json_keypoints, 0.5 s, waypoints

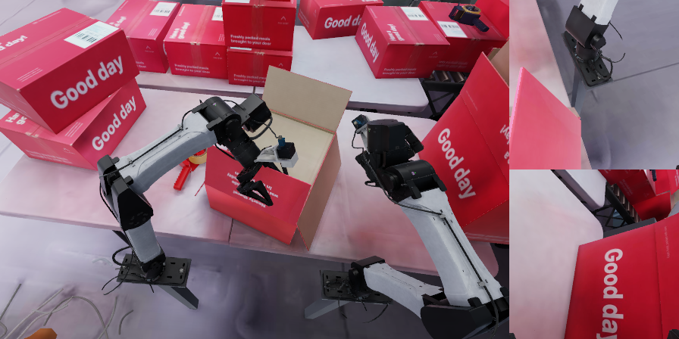R 289 -331 344, 77 -47 -43, 10 -58 81, 94. L 148 -35 315, -42 -68 -60, -90 41 16, 95. Camera -184 10 864, 57 2 -82, 7 -100 3
{"right": {"points": [196.6, -273.8, 395.8, 282.9, -297.6, 297.7, 294.3, -363.5, 390.0]}, "left": {"points": [198.5, 46.2, 387.5, 97.0, -11.7, 323.9, 199.9, -58.9, 306.0]}}

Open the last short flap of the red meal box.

{"right": {"points": [195.5, -274.3, 396.9, 281.9, -297.1, 298.5, 294.0, -363.4, 391.1]}, "left": {"points": [123.4, 80.6, 394.4, 23.6, 20.9, 330.1, 127.9, -21.9, 309.8]}}
